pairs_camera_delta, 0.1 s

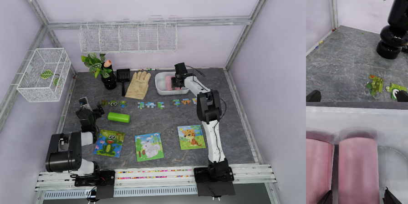R 170 -132 1184, -4 -2 100, 100 -8 4, 57. L -364 22 998, -26 -62 74, 95 -30 7, 92. Camera 970, 0 -53 -85

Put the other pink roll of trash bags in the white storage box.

R: position x=-1 y=-12 z=-18 rotation rx=+0.2 ry=-0.1 rz=+0.0 grip=+1 | L: position x=+0 y=+0 z=+0
